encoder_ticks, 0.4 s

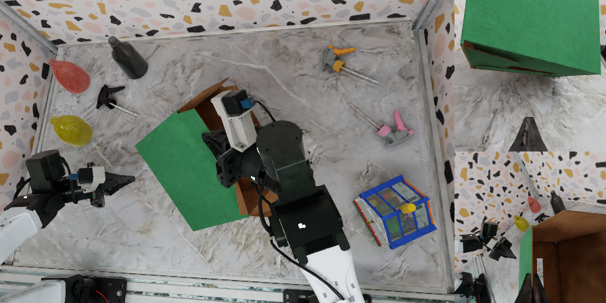R joints 20 71 68 -20 -36 16, 316 -79 329, 49 81 -30, 66 -58 -47, 3. L joints 4 83 35 -8 71 55, 278 162 133, 25 -93 -26, -97 -25 -1, 0. Camera 146 -210 844, 27 18 -95, 4 -98 -17
2281,2858,2825,1826,1636,2236,3,2094,2995,2448,1958,2854,2670,0

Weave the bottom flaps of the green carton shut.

2436,2854,2949,1605,1800,2020,0,2095,2995,2448,1955,2854,2671,0
